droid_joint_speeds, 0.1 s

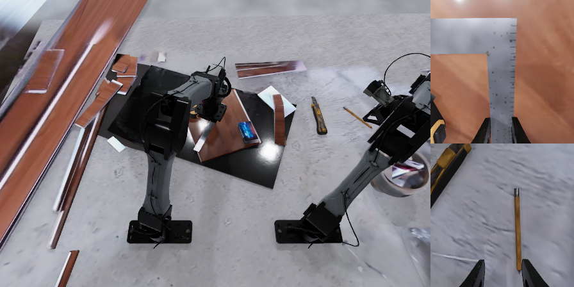R joints -45 139 123 -72 -29 -82, 398 -506 69, 35 33 -88, 62 -78 -4, 39. L joints -21 124 93 -51 1 4, 414 67 32, 13 -7 -99, -43 -90 1, 23. Camera -165 38 874, 49 2 -87, 0 -100 -2

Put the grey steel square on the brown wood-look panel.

[-0.04, 0.21, 0.34, -0.20, -0.02, -0.09, 0.58, 0.00, 0.00, -0.01, 0.00, 0.00, 0.00, 0.80]
